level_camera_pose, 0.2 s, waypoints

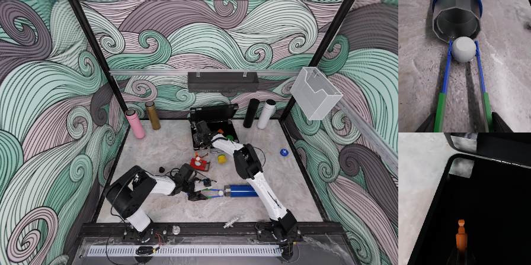R -9 845 688, -27 71 64, 92 1 38, 8. L 27 850 308, 76 65 -3, 0 -3 -100, 53. Camera 876, 0 76 65, 100 1 0
R498711422473571564592501538008 L507712327576565497500497400053

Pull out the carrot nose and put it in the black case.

R498711422472571564592501539000 L508711329577564501501500400043
